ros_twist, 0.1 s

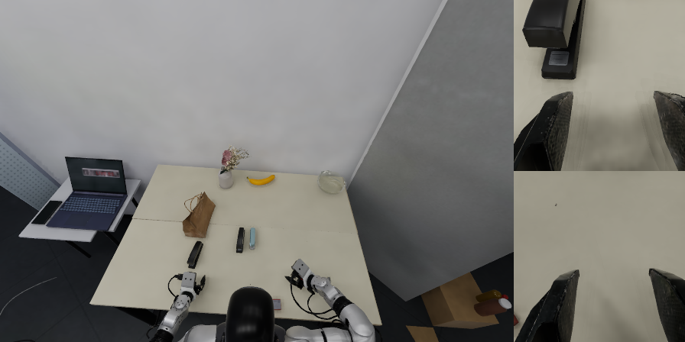R 268 -154 73, 46 63 -63, 80 -59 -1, 45. L 242 245 34, 84 -8 -53, -8 -100 1, 53. Camera -59 -4 1057, 68 2 -74, 5 -100 2

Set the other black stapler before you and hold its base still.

right_twist: {linear: {x: 0.000, y: 0.000, z: 0.000}, angular: {x: 0.00, y: 0.00, z: 0.00}}
right_gripper: {position: 0.046}
left_twist: {linear: {x: -0.011, y: 0.095, z: -0.010}, angular: {x: 0.01, y: 0.00, z: -0.02}}
left_gripper: {position: 0.054}
